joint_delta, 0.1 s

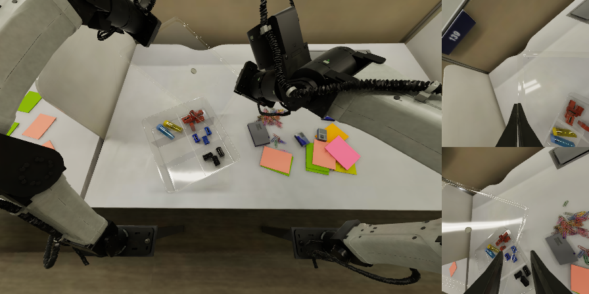R joints 37 95 84 -35 13 51, 388 -58 219, 67 24 -70, -14 -89 -44, 42. L joints -13 113 120 -48 -5 29, 531 201 284, 75 -8 -66, -46 -78 -42, 1. Camera 57 5 554, 41 1 -91, 1 -100 -1

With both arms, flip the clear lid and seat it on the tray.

R452497541471306457518 L500488498524621571499
